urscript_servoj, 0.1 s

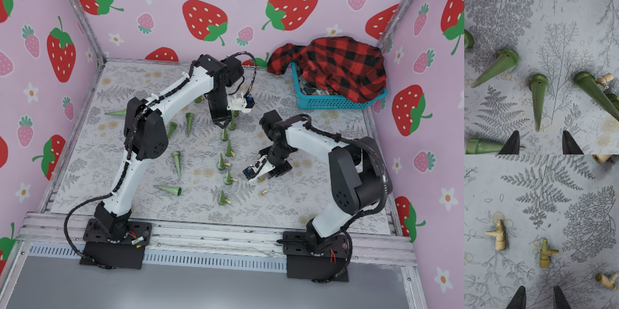R joints 29 92 56 -54 -9 -95, 217 -157 46, -9 13 -99, 83 55 -1, 22. L joints -37 135 132 -82 5 38, 372 8 112, 1 -11 -99, -97 -25 1, 35. Camera -186 -38 876, 49 1 -87, 6 -100 2
servoj([0.4994, 1.6075, 0.9766, -0.9507, -0.1600, -1.6645]) # right
rq_move(194) # right
servoj([-0.6423, 2.3565, 2.3100, -1.4354, 0.0829, 0.6662]) # left
rq_move(160) # left

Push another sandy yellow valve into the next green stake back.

servoj([0.5193, 1.6209, 0.9913, -0.9325, -0.1637, -1.6185]) # right
rq_move(192) # right
servoj([-0.6433, 2.3357, 2.2995, -1.4240, 0.0820, 0.6718]) # left
rq_move(159) # left
